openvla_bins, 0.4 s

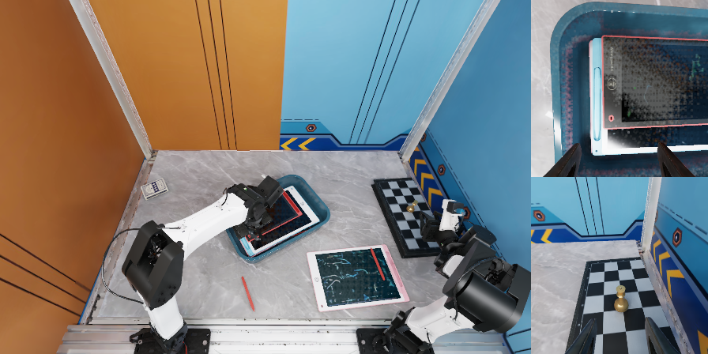R 535 123 880, 0 -58 82, 100 3 2, 45. L -50 151 861, -8 34 94, 86 -45 24, 70. Camera 875, 0 -64 -77

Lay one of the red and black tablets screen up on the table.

129 129 128 128 128 128 124 128 128 128 128 128 128 189
